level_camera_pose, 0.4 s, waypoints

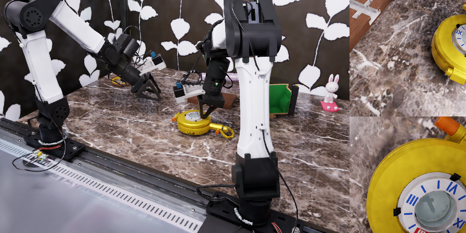R 88 465 861, -20 98 7, -10 -9 99, 0. L -64 443 971, 77 64 0, 5 -7 -100, 64. Camera 527, -1 48 88, 100 1 0
R522616465480598507490491599000 L484611493577564500505493400064

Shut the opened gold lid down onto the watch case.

R524622463483599504490495599000
